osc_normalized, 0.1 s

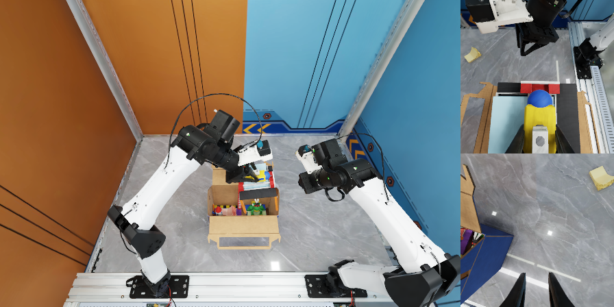R 280 -204 236, 47 16 -87, 34 -94 1, 26. L 235 -19 342, -1 -72 -70, -100 1 1, 28. Camera -135 49 875, 65 1 -76, 0 -100 -1

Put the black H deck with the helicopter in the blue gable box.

[0.000, 0.000, 0.000, 0.000, 0.000, 0.000, 0.44, 0.000, 0.001, -0.025, 0.000, 0.000, 0.000, 0.54]
